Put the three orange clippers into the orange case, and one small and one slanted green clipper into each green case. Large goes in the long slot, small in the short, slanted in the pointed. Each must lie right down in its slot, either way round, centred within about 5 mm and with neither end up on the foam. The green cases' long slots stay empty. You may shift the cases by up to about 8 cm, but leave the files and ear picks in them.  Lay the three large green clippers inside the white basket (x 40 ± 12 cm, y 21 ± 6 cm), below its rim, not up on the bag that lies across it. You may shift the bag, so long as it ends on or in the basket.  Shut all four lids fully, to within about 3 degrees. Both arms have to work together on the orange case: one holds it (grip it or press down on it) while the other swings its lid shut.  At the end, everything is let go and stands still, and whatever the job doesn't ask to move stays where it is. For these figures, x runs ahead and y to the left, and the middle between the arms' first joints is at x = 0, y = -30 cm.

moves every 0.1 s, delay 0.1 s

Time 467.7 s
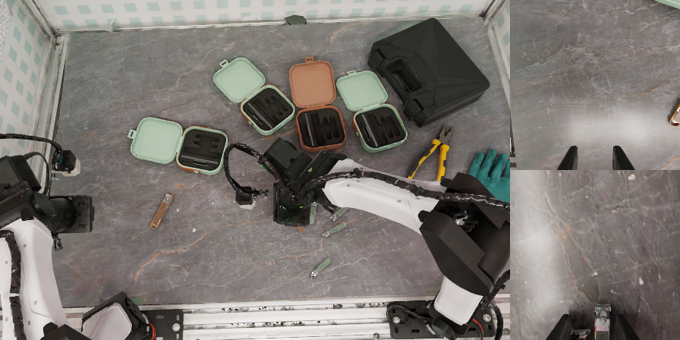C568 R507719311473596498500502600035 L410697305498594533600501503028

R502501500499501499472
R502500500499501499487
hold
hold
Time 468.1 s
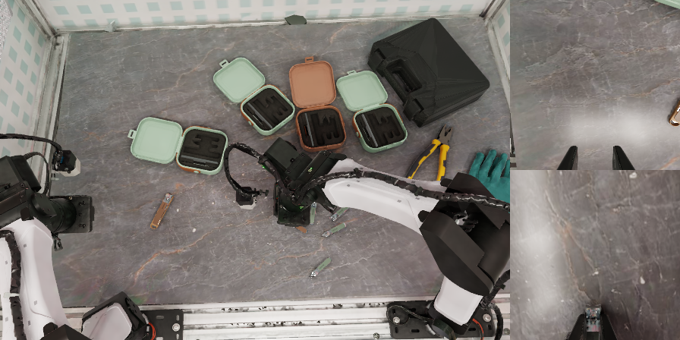C568 R507719310473596498500502600011 L410697305498595533600501503028

hold
R501494501
R501489501
R500473502
R498459503
R496452509503502503500
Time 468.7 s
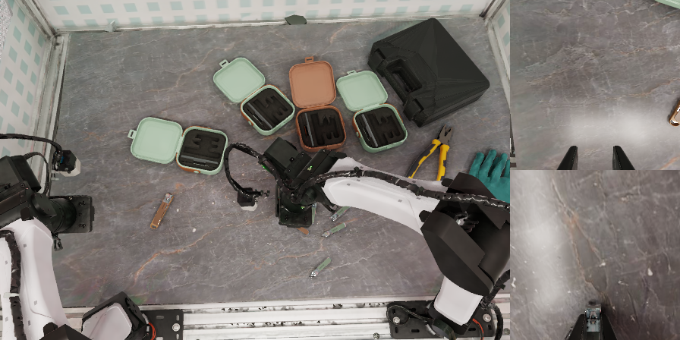C568 R509718309476597495500505600011 L410697305498595533600501503028

R497451512504504504500
R499462525504511505500
R499473538505516506500
R500481537504516505500
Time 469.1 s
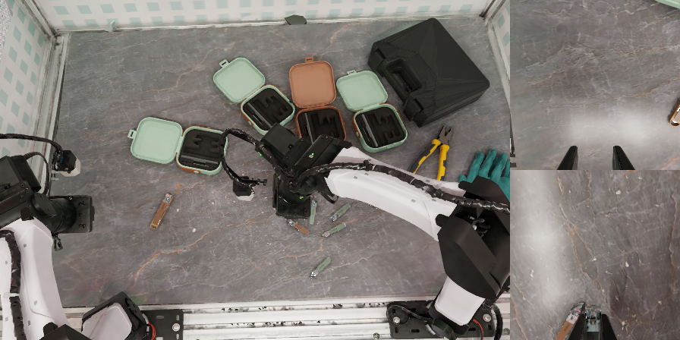C568 R507708312474597497504504600011 L410697305498595533600501503028

R499487541504515505500
R496491545504515504500
R496493551505516505500
R497492541505513504500
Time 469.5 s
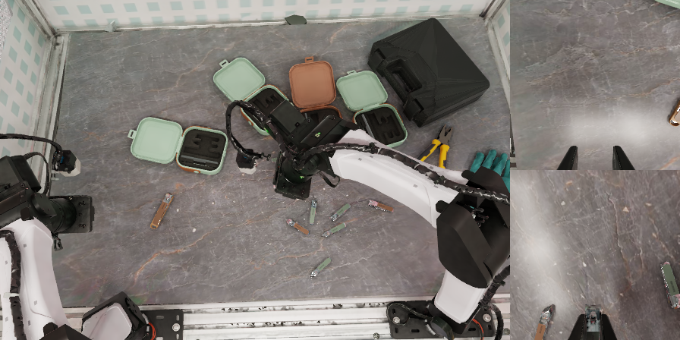C568 R507706322472596501516503599011 L410697305498595533600501503028

R497491542506513504500
R495489546506514505500
R494489555506516506500
R498491545506513505500
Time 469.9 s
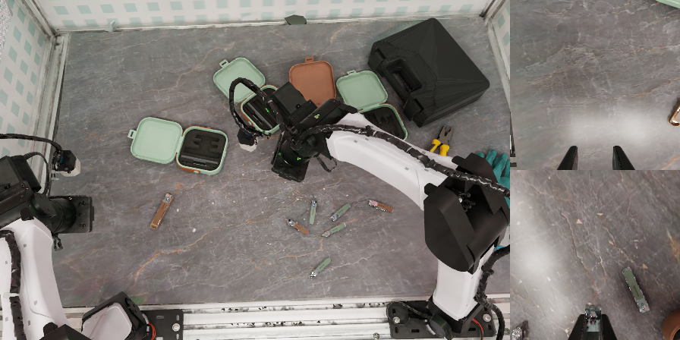C568 R507706334470595506530503595011 L410697305498595533600501503028

R498491545506513504500
R497490546506514504500
R495489555507516505500
R500490543506514504500
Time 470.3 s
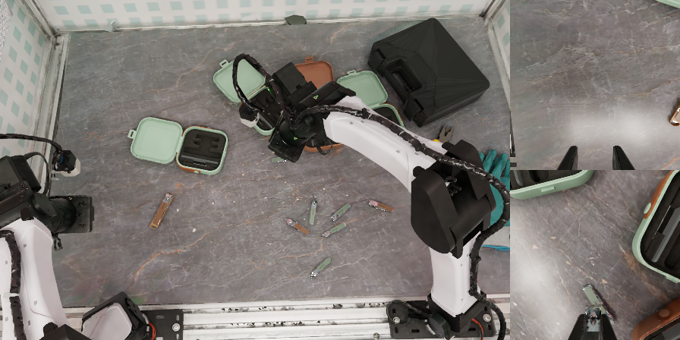C568 R506706346469594512541502591011 L410697305498595533600501503028

R502491542505514504500
R500491545505515504500
R498490555506516505500
R501491543505513503500
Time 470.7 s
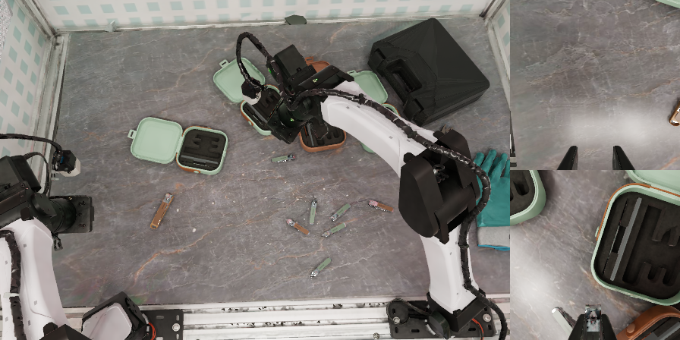C568 R505706358468593518552502585011 L410697305498595533600501503028

R504495540504514503500
R503497538504514503500
R501498542505515503500
R503499539505514503500
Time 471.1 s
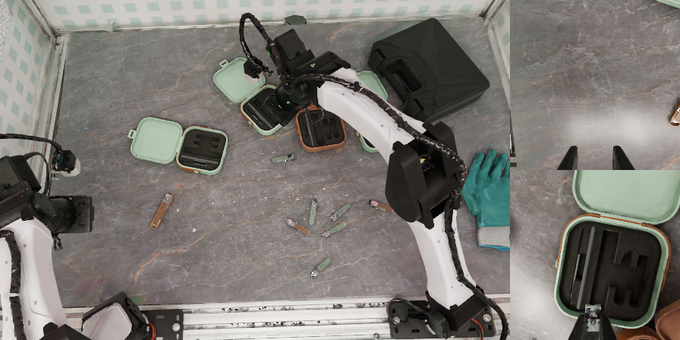C568 R504707369468592523562502579011 L410697305498595533600501503028

R504500533504513502500
R504499527504511502500
R503498524505510502500
R503498521505509502500
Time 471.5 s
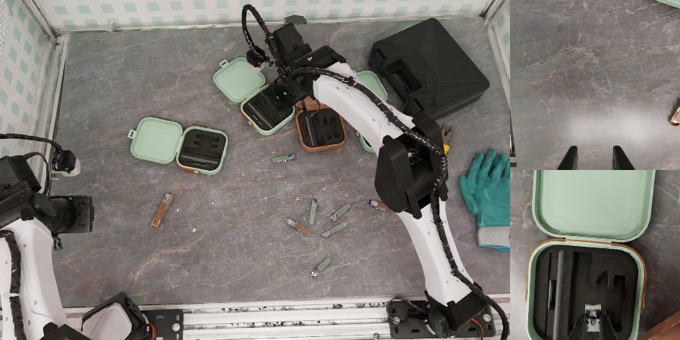C568 R504710376470592526569502572011 L410697305498595533600501503028

R502496522506509503500
R501495524506508503500
R500493524507507503500
R500493522507506503500
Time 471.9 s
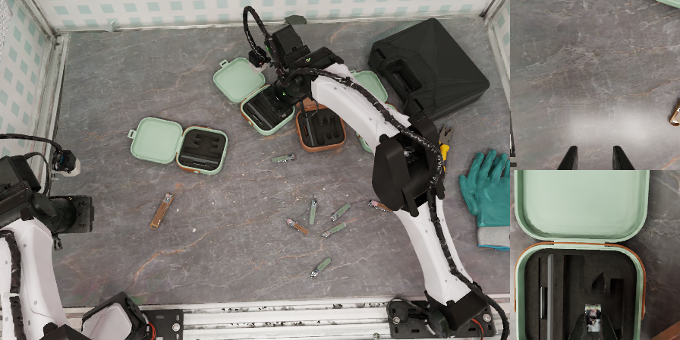C568 R504713377471592526573504569011 L410697305498595533600501503028

R501495519507505503500
R500494518507504503500
R501494517506504502500
R502495515505503501500
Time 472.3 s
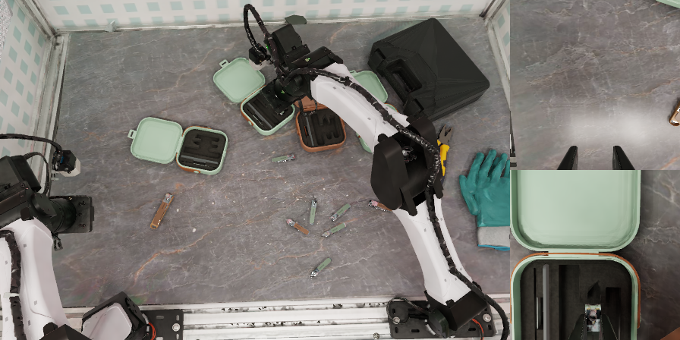C568 R504713378470591528574504567011 L410697305498595533600501503028

R503496514505503501500
R502495514505503501500
R502493514506503501500
R502493513505503501500
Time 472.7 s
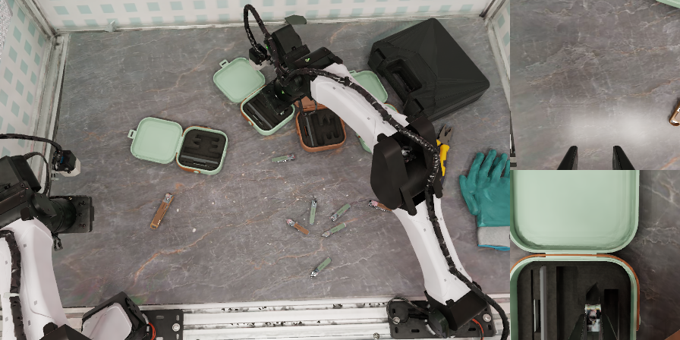C568 R504714379470591528574503567011 L410697305498595533600501503028

R500494510504502502500
R499495506503501501500
R498496504
R498497501
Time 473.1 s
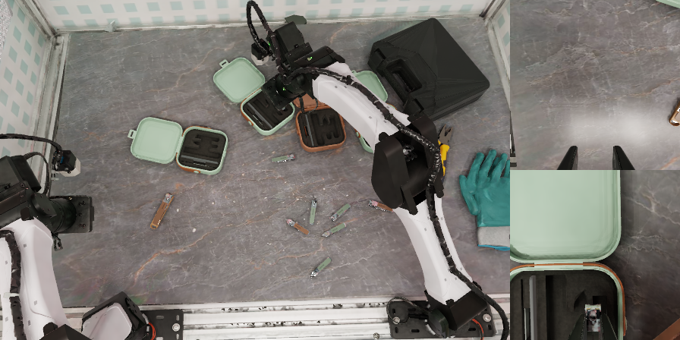C568 R505713382470590532576501565011 L410697305498595533600501503028

R499498500
hold
hold
hold
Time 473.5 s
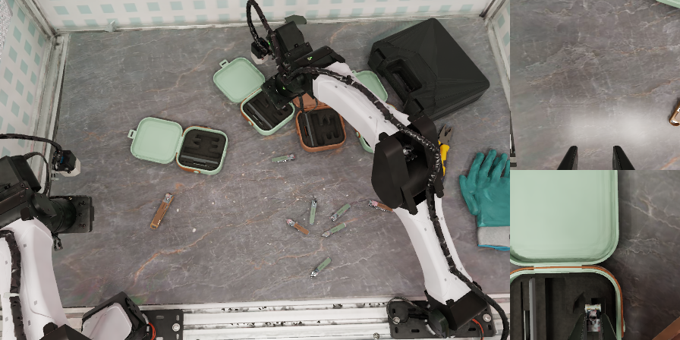C568 R505712383470589533576501565011 L410697305498595533600501503028

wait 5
R501502500
R503504501
R504506502500499500500
R505509501
R505512500
R505513500
R504509501
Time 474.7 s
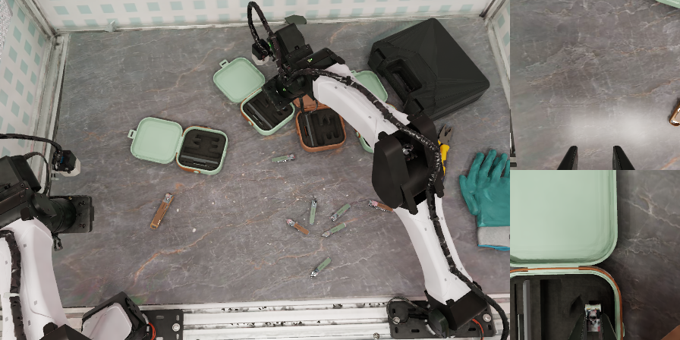C568 R505714383470589534576501565011 L410697305498595533600501503028

R503506501
R504506500
R504506499
R504506499
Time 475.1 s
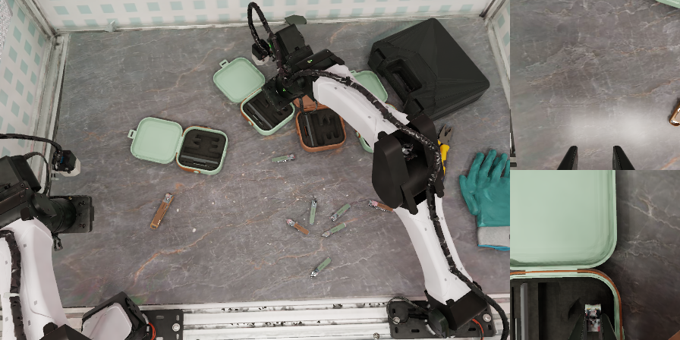C568 R505714383470589535576501565011 L410697305498595533600501503028

R504506499
R504506498
R503505498
R501502499
hold
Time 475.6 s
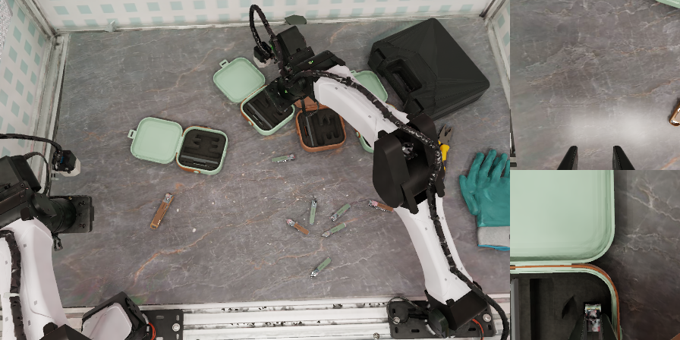C568 R506716383471590533576501565011 L410697305498595533600501503028

R499498501
R499498501
R499498501
R499498501
R499498501
R499498501
hold
R499498501
R500498500
R502498498499500499500
R503498497
R504497496498500498500
R505498495497500497500
R505498494497500497500
R505500494498500497500
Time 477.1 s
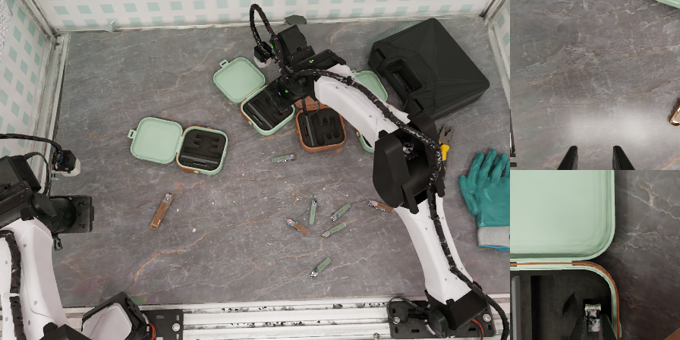C568 R506716383471590533576501565011 L410697305498595533600501503028

R505503494497500497500
R505503495498500497507
R504503495498500497507
R504502496498500498505
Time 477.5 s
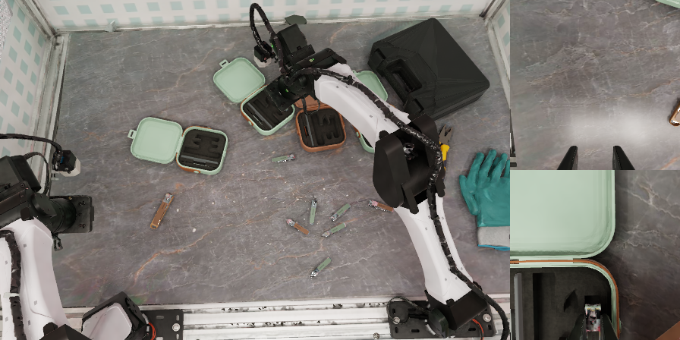C568 R507715382471590532576501565012 L410697305498595533600501503028

R504502496
R503502497
R503501498
hold
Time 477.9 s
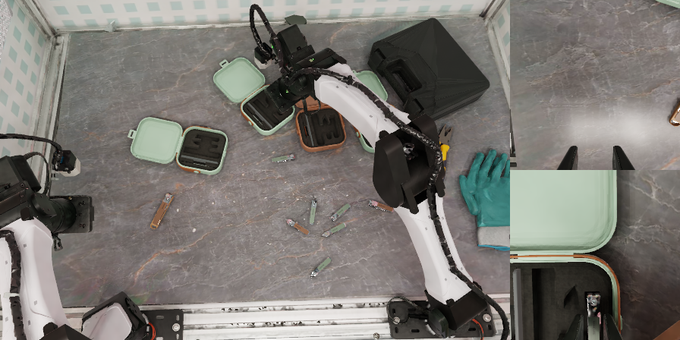C568 R507716381472591530575501566016 L410697305498595533600501503028

hold
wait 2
R500494500
R499488500
R499476499
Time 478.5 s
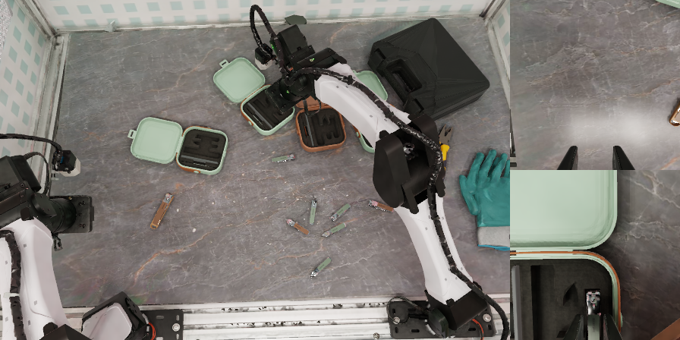C568 R508716381473591530575501566016 L410697305498595533600501503028

R499466499
R500470487499500499507
R502478475496500497507
R504489459494500496510
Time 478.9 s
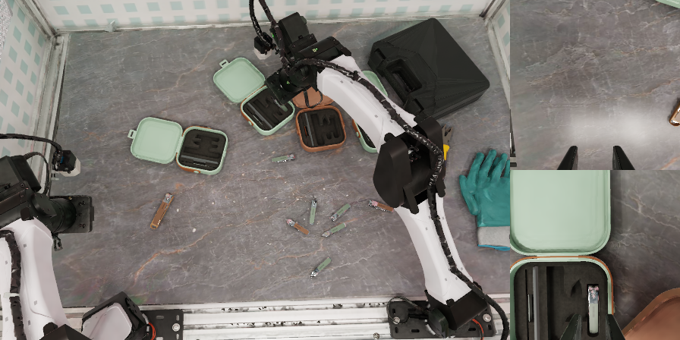C568 R508708381472591531575501566021 L410697305498595533600501503028

R504489452495500496506
R499488449497500498500
R494485454499500499500
R493487457500501500505
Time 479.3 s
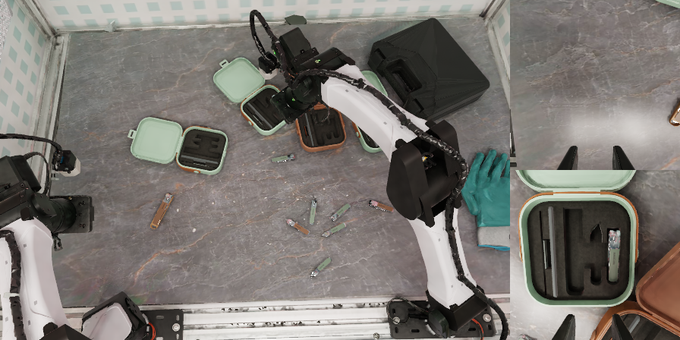C568 R512708366479595522575501566029 L410697305498595533600501503028

R495490458500501500505
R496492470
R496491469501502501500
R497491467501502501500
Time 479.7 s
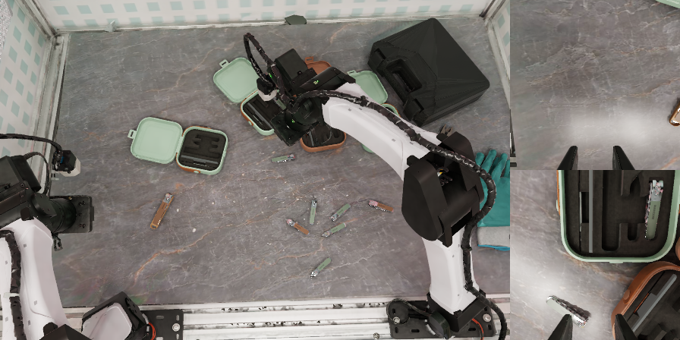C568 R512707354481596519574502567033 L410697305498595533600501503028

R499493457499501499500
R496491468
R496491468500501500500
R500495463499502500500
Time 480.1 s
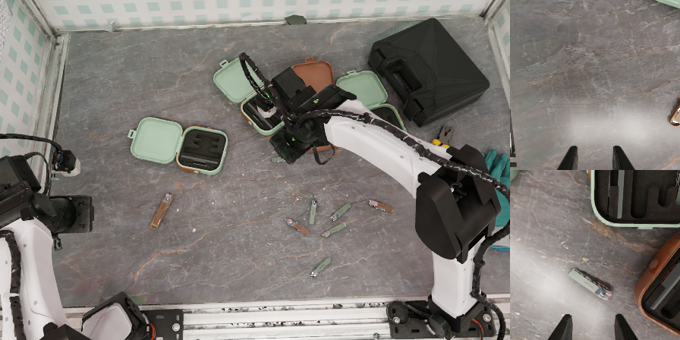C568 R512706343482597517574502568033 L410697305498595533600501503028

R503497453498502498500
R500495464
R498494466500502500500
R502498463498503499500
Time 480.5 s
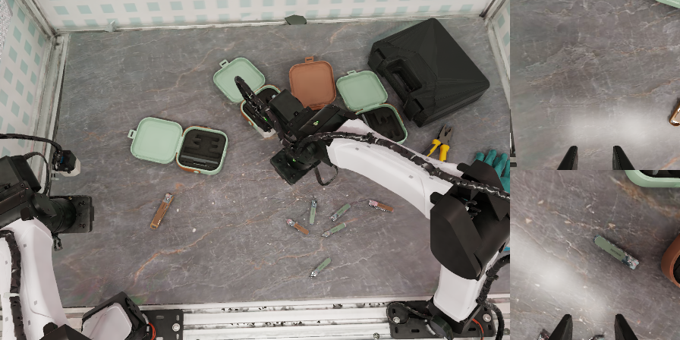C568 R512705332484598515573502568033 L410697305498595533600501503028

R504502454497502498500
R502500464
R502503465498502498500
R504508464498503498500
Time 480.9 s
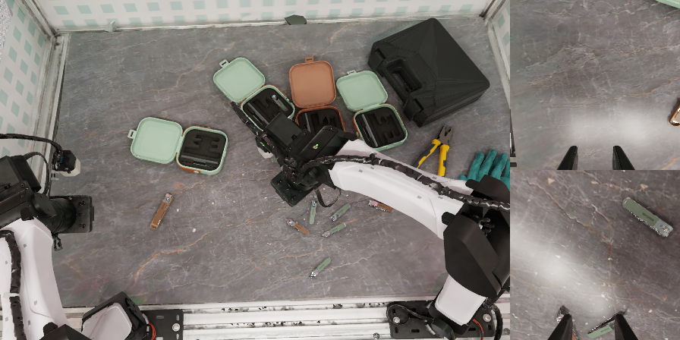C568 R513706320486598512573502568033 L410697305498595533600501503028

R505512458497502497500
R503508469498502498500
R501508480
R501511486500503500500
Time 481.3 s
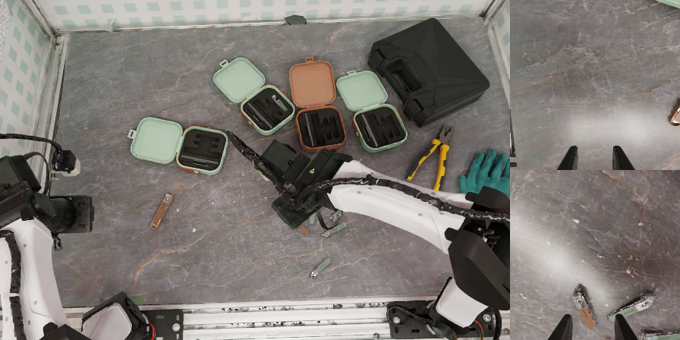C568 R514710310490599508573502568033 L410697305498595533600501503028

R502515484
R500511487
R499510492
R499510496
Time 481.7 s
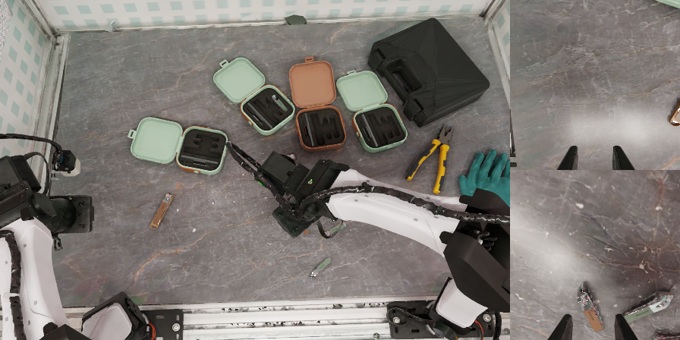C568 R515714307491599507574502567033 L410697305498595533600501503028

R499511497
R500512496
R501512496
R501514495
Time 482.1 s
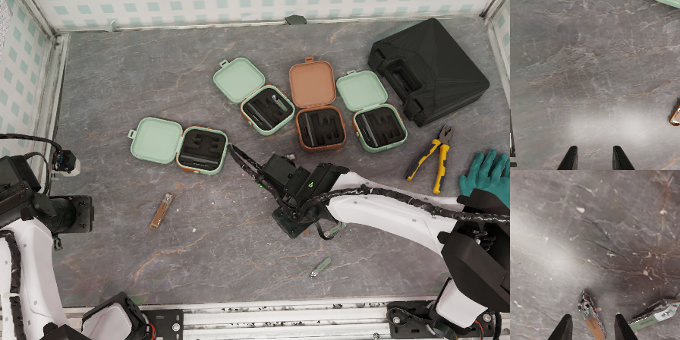C568 R515715307489599509574503567033 L410697305498595533600501503028

R502515495
R502514495
R503512494
R502510495
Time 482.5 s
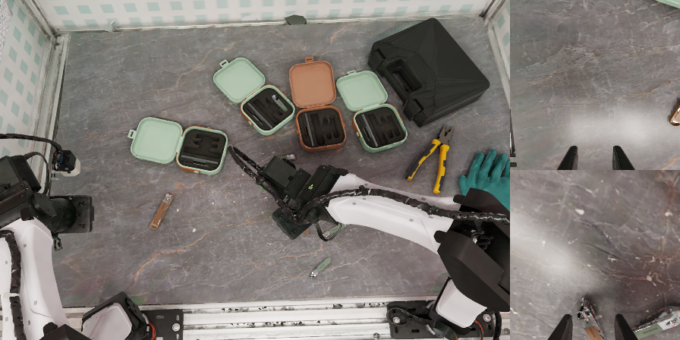C568 R514717307488599509574503567033 L410697305498595533600501503028

R503509494
R503509494
R503509494
R503507495
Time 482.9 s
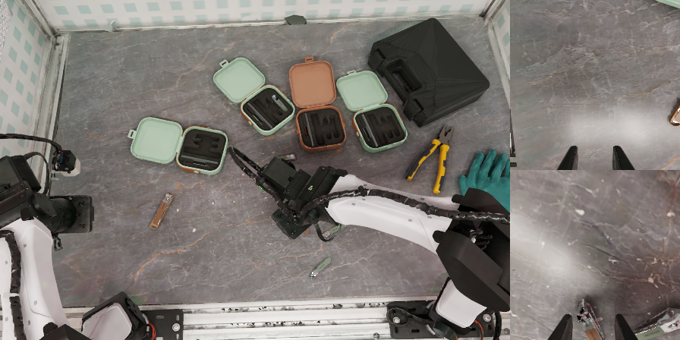C568 R514718307488599509574503567033 L410697305498595533600501503028

R502504497
hold
hold
hold
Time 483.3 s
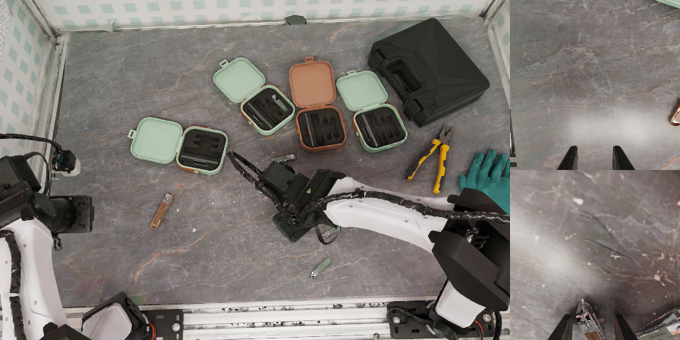C568 R515719306490599509575502567033 L410697305498595533600501503028

R500495499
R500489499
R500479500
R500468500
R498466501501494501500
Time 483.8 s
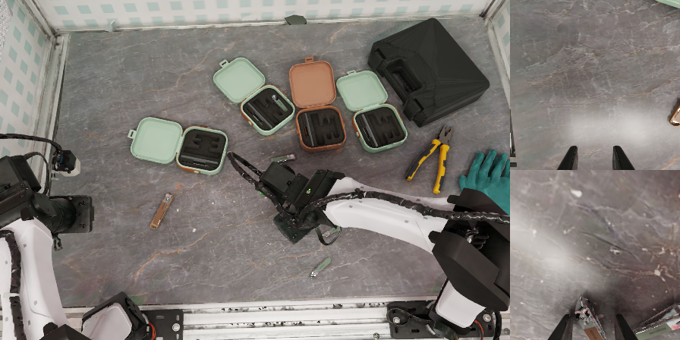C568 R516719305492599508575501567033 L410697305498595533600501503028

R499469500501489502500
R501480497501482501500
R502488495501476501500
R500494496500479502500
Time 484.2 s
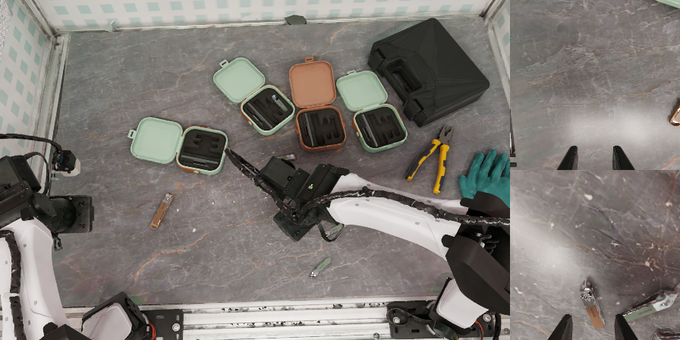C568 R516714305491599508568500573033 L410697305498595533600501503028

R500497497500483503500
R499499498500488503500
R498500499500491504500
R496497500500493504500
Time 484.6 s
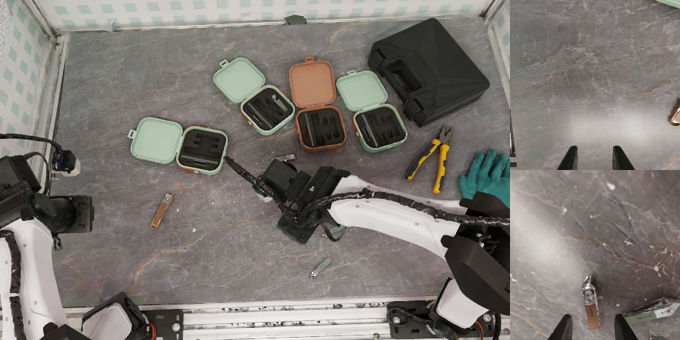C568 R517715304492599507557499582033 L410697305498595533600501503028

R497498501500495504500
R496499501500497504500
R497499500500498503500
R497498500499498503500
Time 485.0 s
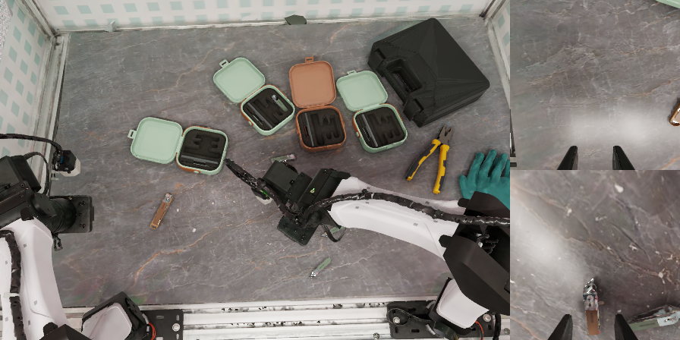C568 R516717304491599507554499584033 L410697305498595533600501503028

R497496501499498503500
R498496501499498503500
R498496500499498502500
R498496499499499502500
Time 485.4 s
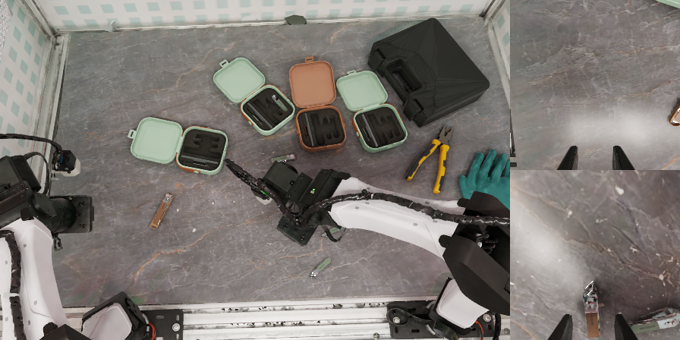C568 R516717304490599507554499584033 L410697305498595533600501503028

R498496499
R499496500
R499497500
R500497501
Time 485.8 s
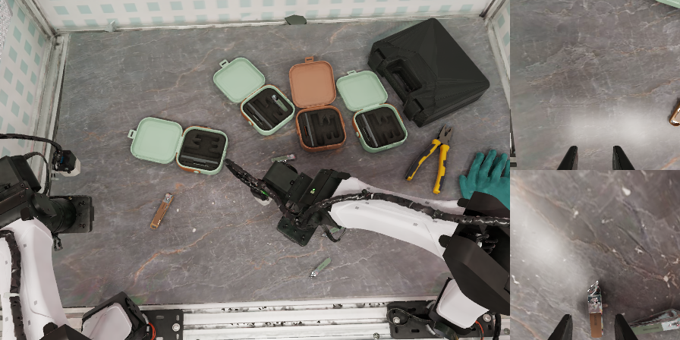C568 R516717304489599506553501585033 L410697305498595533600501503028

R500497501
R500497502
R500497501
R500498501
hold
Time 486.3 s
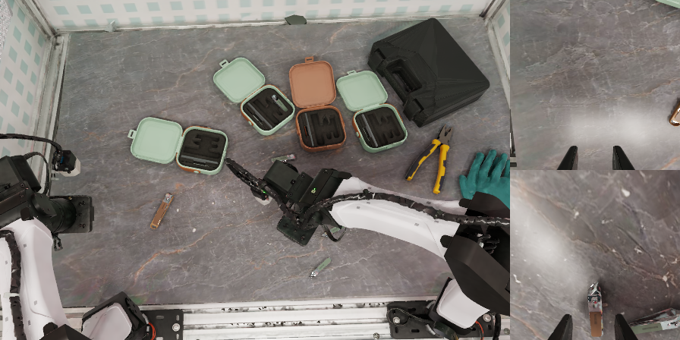C568 R516716304489599506553501585033 L410697305498595533600501503028

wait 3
R500501501
R500503501500499500500
R500506501
R500509501500498500500
R500510500500497500500
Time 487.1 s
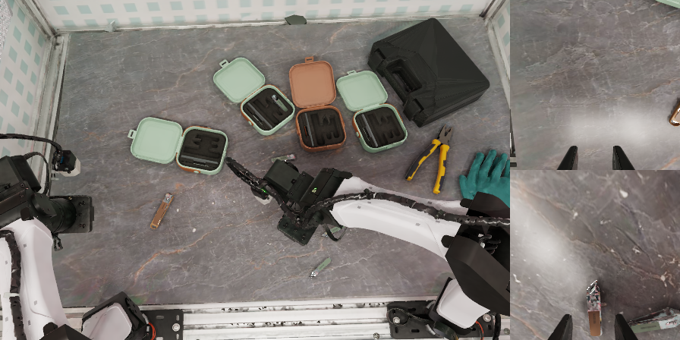C568 R516716304488599506553501585033 L410697305498595533600501503028

R501512500
R501513499
R501512499
R501511498
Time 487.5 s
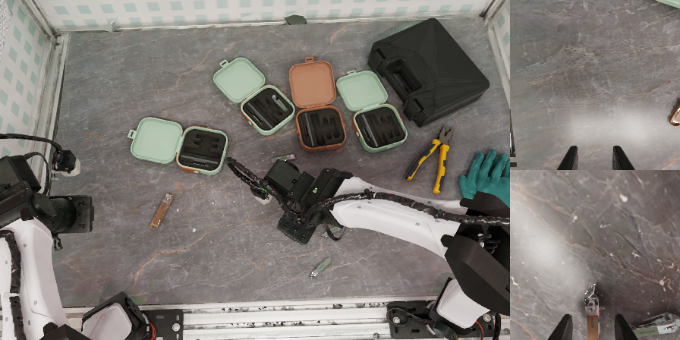C568 R515717305487599507551501586033 L410697305498595533600501503028

R502511498
R502511497
R502510498
R501508499
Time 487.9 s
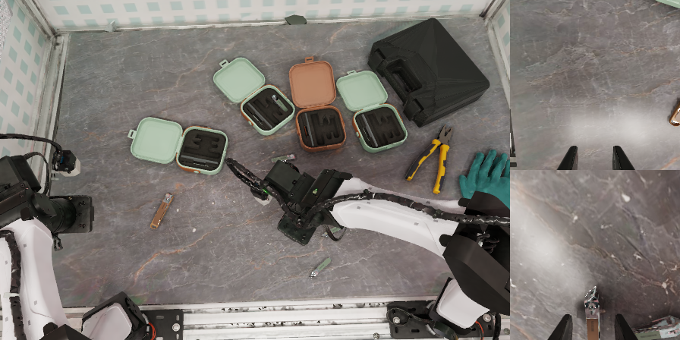C568 R515718304487599507551501586033 L410697305498595533600501503028

R501504499
hold
hold
hold
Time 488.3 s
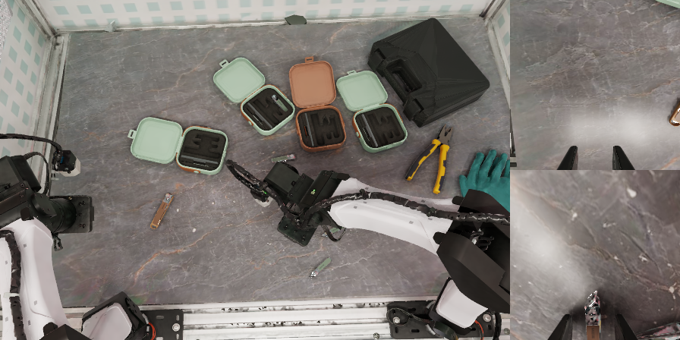C568 R516719304488599506550501586033 L410697305498595533600501503028

R500500499500499500474
R500500499500499500474
R500500499500499500487
R500500499500500500495
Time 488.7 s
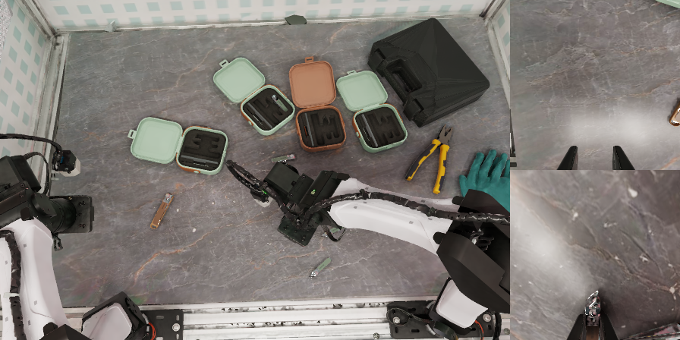C568 R516719304488599506550501587012 L410697305498595533600501503028

R500499499500500500495
hold
R500494499
R500488499
R500472499
R500456499
R500449507501504502490
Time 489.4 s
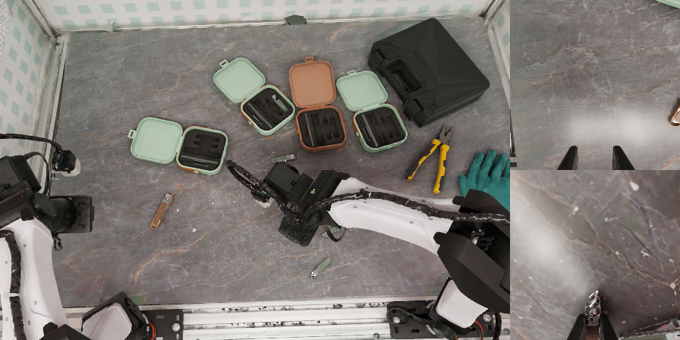C568 R516718303490599504550501587012 L410697305498595533600501503028

R501451513503507504490
R510467524503513503490
R516481533503518502490
R515487535503518502490
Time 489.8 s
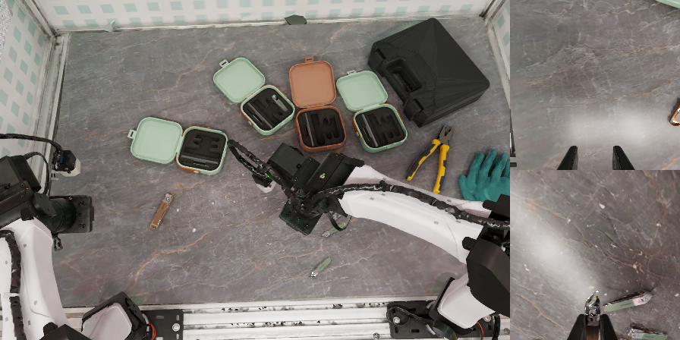C568 R517707308487599507555501583012 L410697305498595533600501503028

R512488539504518502490
R510490542505517503490
R511493546505518502490
R508495536505514501490
